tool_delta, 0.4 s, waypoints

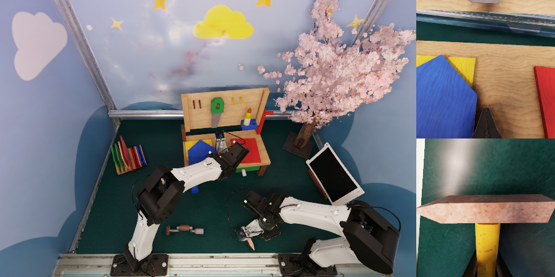R 223 878 242, 1 100 -1, -36 1 93, 20. L 55 758 542, -14 58 80, 98 -1 18, 0. Camera 897, 1 77 63, 100 -1 0

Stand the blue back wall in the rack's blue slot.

R501510473498502498480 L503491499500501499500
